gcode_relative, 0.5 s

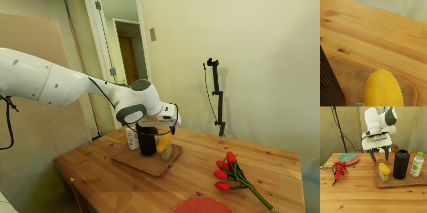R 614 -121 160, 51 18 -84, 35 -94 2, 78. Camera 79 -544 502, 75 60 -28, 59 -80 -13

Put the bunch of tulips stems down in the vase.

G91 G1 X-19.1 Y-111.5 Z70.8 A-4.9 B6.9 C10.9 S55.9
